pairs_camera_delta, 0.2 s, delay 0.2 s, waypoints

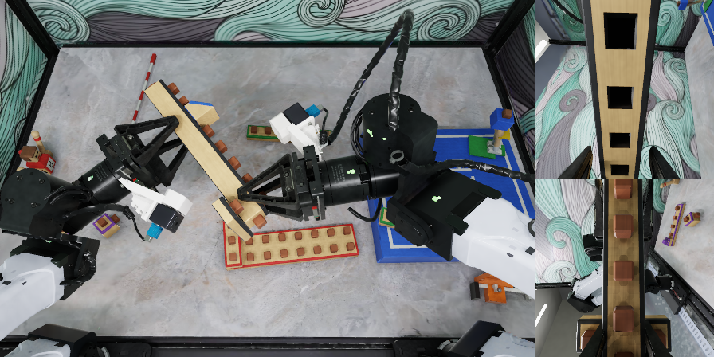R -22 23 471, -98 17 11, 16 36 92, 31. L -127 -62 524, 79 -60 10, 17 38 91, 51. Camera 717, 0 -45 -89

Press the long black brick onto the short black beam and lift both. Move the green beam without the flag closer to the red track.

R: position x=+0 y=+0 z=+0 rotation rx=-0.3 ry=+0.3 rz=+0.2 grip=-13 | L: position x=+0 y=-8 z=-2 rotation rx=+1.1 ry=-0.8 rz=-0.6 grip=-1
